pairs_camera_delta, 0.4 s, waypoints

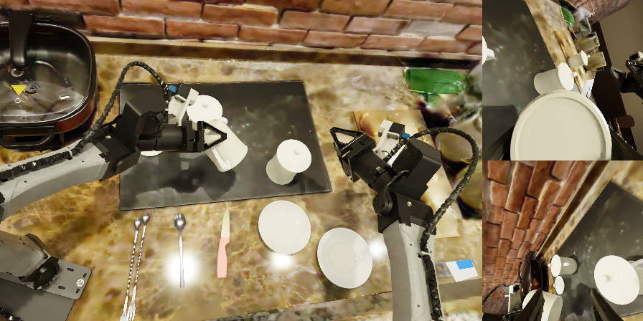R 215 -49 733, -46 -62 64, 35 54 77, 48. L -65 -53 744, 82 -4 58, 58 2 -82, 78. Camera 862, 20 -41 -89

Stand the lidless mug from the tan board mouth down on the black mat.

R: position x=+57 y=+25 z=+49 rotation rx=-12.5 ry=+11.7 rz=-4.7 grip=-1 | L: position x=+17 y=+5 z=+11 rotation rx=+10.5 ry=-4.9 rz=+9.5 grip=-41
